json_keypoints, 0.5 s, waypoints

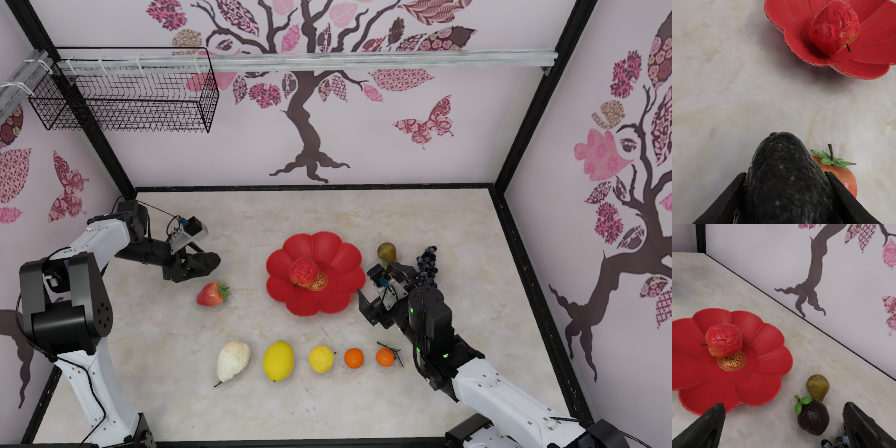R 310 -151 178, 87 41 -27, 49 -79 36, 87. L 417 257 92, 19 -72 -67, -92 -37 12, 53. Camera -124 -58 889, 64 -1 -77, -2 -100 0
{"right": {"points": [206.3, -201.2, 210.4, 284.0, -108.8, 158.4, 336.9, -194.1, 196.7]}, "left": {"points": [393.4, 342.6, 172.4, 382.9, 243.4, 96.3, 450.4, 270.1, 87.3]}}

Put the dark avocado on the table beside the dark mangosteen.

{"right": {"points": [217.5, -167.2, 207.3, 277.9, -59.1, 162.8, 341.0, -124.1, 221.7]}, "left": {"points": [371.3, 249.1, 225.7, 365.1, 151.2, 152.0, 410.7, 170.7, 140.0]}}
